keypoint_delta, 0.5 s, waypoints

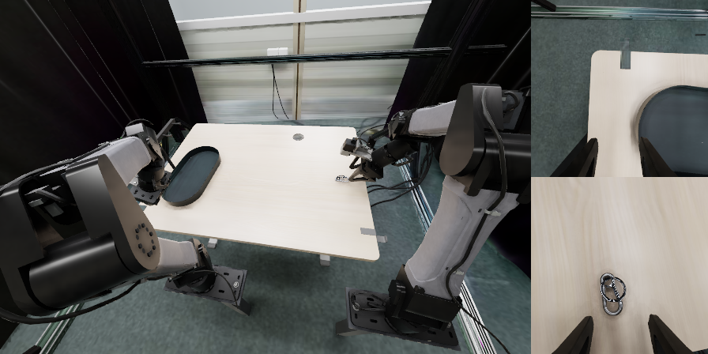R 253 516 445, -53 82 22, 33 -4 94, 53. L -386 444 335, -51 85 12, 17 -4 99, 41. Camera 556, -7 75 65, 100 9 0

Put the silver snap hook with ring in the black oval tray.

R498490496482485491485494499 L498488491492496501489492492
